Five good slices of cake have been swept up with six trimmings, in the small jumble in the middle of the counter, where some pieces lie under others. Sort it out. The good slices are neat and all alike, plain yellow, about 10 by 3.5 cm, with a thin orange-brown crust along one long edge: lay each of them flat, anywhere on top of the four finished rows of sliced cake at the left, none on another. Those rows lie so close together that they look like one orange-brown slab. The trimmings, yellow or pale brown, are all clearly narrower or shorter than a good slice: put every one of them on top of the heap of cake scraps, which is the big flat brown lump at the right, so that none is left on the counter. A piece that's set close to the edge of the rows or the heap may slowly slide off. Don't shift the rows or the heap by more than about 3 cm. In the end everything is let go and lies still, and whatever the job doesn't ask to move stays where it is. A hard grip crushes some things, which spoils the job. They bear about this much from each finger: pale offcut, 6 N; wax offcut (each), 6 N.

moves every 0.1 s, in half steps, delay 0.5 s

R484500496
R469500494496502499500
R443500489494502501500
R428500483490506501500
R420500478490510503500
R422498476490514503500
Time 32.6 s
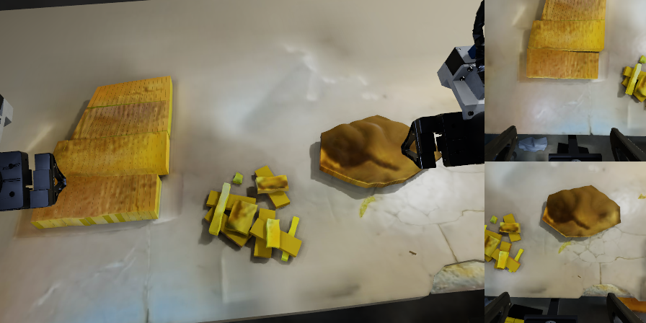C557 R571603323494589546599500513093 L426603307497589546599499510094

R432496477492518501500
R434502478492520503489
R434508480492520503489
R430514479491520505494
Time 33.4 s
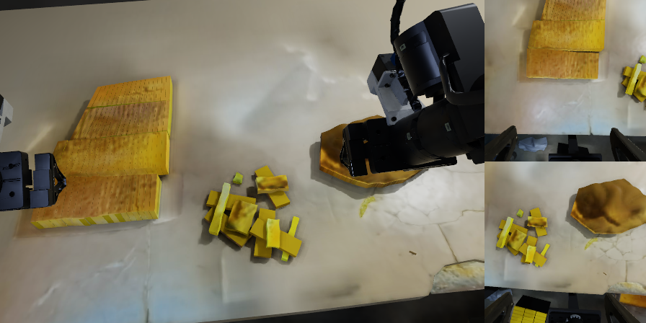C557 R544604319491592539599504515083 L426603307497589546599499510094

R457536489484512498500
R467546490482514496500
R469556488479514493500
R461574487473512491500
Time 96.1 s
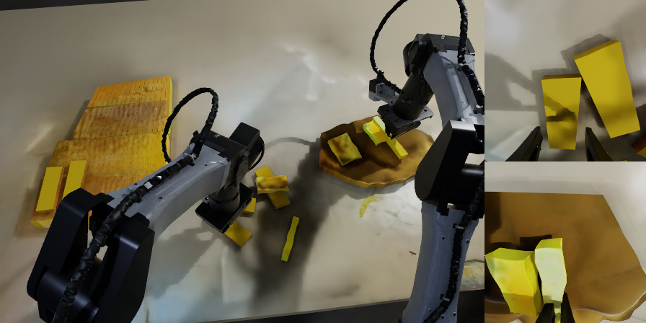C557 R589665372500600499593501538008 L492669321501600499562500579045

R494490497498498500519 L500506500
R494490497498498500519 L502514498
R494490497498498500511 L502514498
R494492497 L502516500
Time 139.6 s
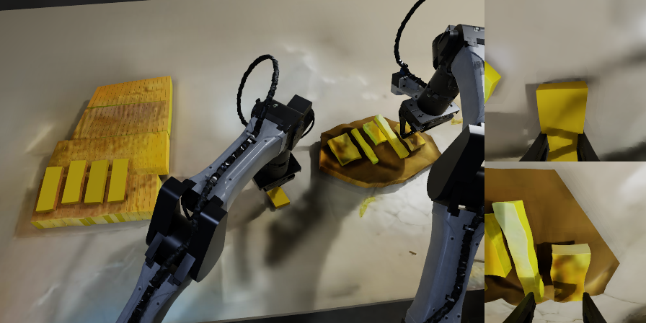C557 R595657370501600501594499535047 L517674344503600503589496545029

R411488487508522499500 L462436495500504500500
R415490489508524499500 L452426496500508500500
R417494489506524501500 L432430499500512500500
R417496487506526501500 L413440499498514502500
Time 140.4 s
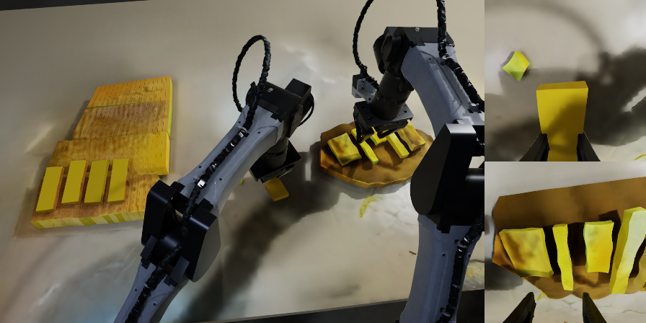C557 R568655364501600499598499522047 L513661344504600505590494543029

R424496482504524501500 L420490498500522500500
R435494488504518501500 L439486506504518497500
R433496486504520501500 L434484510506518497500
R434496484504522502500 L433486508506522497500
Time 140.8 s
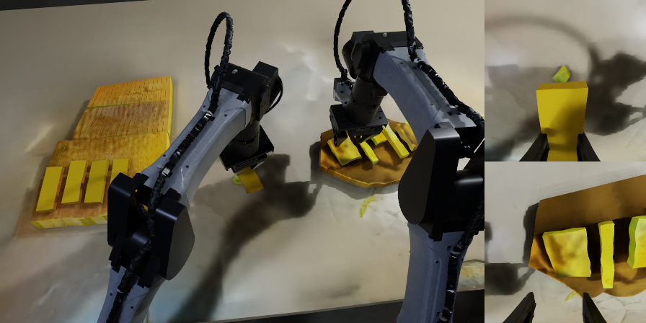C557 R556655361501600499599499513047 L499655344502600502592497540029

R426496481504526502500 L421492502502524498500
R439496484504518502500 L439492504502520498500
R436496484504518502500 L434492508504520499500
R434496482502520502500 L431494505502522498500
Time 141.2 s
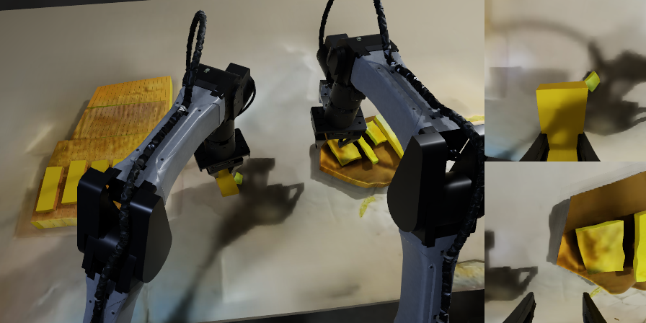C557 R545655358501600500600499505047 L487655343501600501594499534029

R422496480502524502500 L419494500502524498500
R436496484502518502500 L437492502502520498500
R431498485502518500500 L433492504504518499500
R432506483500520500500 L431494503504520499500
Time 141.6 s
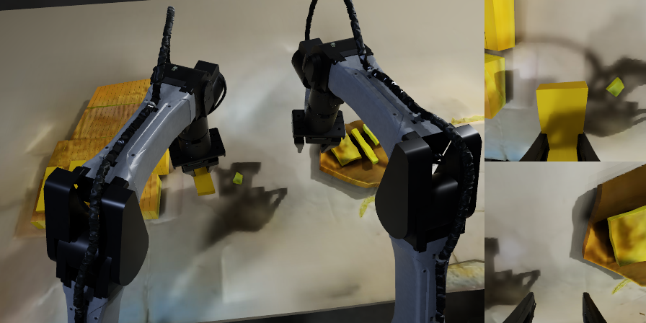C557 R535655355501600500600499496047 L476655343501600500596499528029

R422510482498522500500 L419498500502522498500
R441520485496516499500 L439498502502518498500
R438532482494516497488 L439500504502516498500
R434538480492518497488 L441504503502518498500
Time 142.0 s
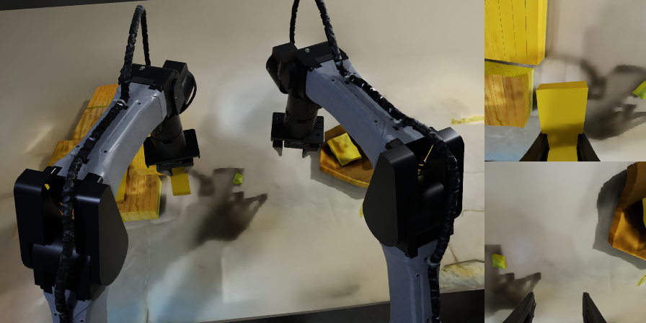C557 R526654353500600501599500488047 L465655343500600499598500522029

R428538483494520497493 L439508500502518498500
R427550485494516497500 L451520506502514498500
R439558488494514497500 L466528510504512499500
R454560494494514497500 L486532514504510499500
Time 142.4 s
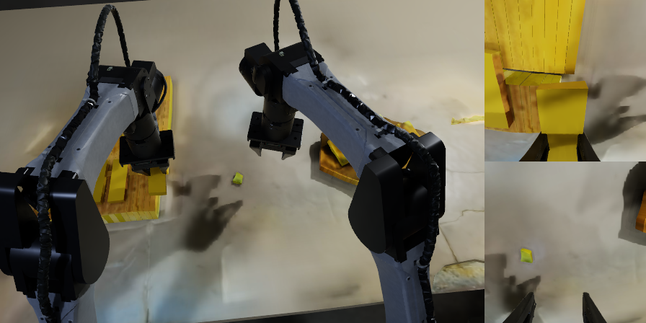C557 R515652350498600503598502481045 L454655343500600499599500516029

R471548502496512498500 L497526512504508499500
R479544507498508498500 L498522512502506498500
R482542512 L499524508500506498500
R483546510 L499526506
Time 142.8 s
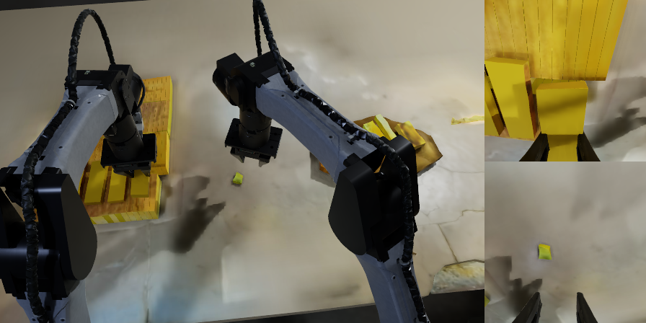C557 R504656348499600502596502474036 L445658343500600498599500512029

R485548510 L499530504
R487546506 L502530502
R487546504 L502528502
R490548503 L500528500
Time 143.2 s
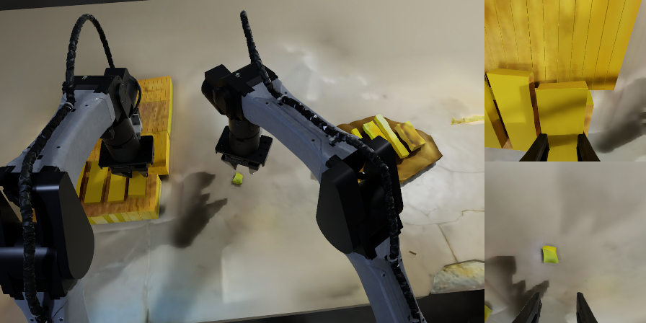C557 R501661348500600500595501468036 L444660344500600501600500509029

R492552501 L500526500
R492552499497498496500 L500526498
R495548495497498496500 L500526498494504497500
R495542493497498496500 L500526498494502497500
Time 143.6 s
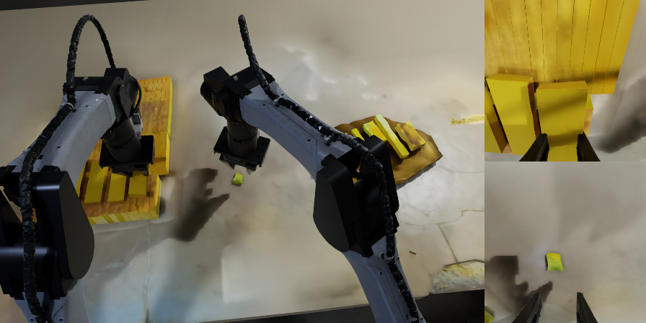C557 R500663349499600502594502467036 L444661345500600502600500509029

R497536494497498496500 L500526498494502497500
R495532495 L500526498494504497500
R497532496497498496500 L500526498494502497500
R497532494497498496500 L500526498494504497500
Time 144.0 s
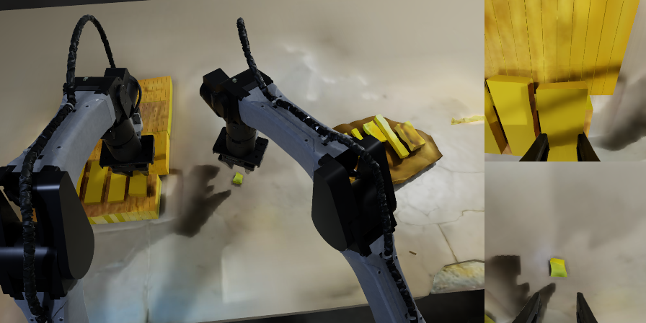C557 R499665350498600502594502467036 L444661345500600502600500509029

R497532494497496496500 L502526498494504497500
R497532494497498496500 L502526498494504497500
R497530494497498496500 L502526498494504497500
R497530494495498495500 L500526498494502497500
